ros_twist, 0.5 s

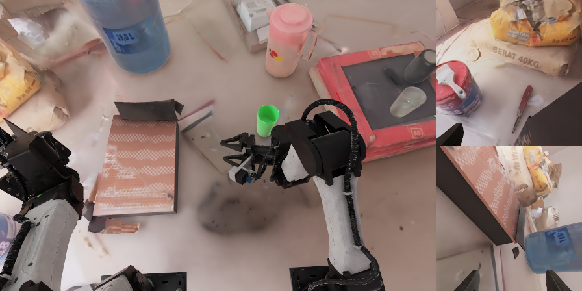R 371 13 166, 25 95 -20, 43 8 90, 61. L 289 476 367, 42 81 -41, 85 -51 -13, 93. Camera 59 14 911, 41 3 -91, -4 -100 -5

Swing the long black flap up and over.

right_twist: {linear: {x: -0.006, y: 0.047, z: -0.081}, angular: {x: 0.01, y: -0.28, z: 0.18}}
right_gripper: {position: 0.060}
left_twist: {linear: {x: -0.107, y: 0.003, z: 0.001}, angular: {x: -0.26, y: -0.34, z: 0.16}}
left_gripper: {position: 0.094}
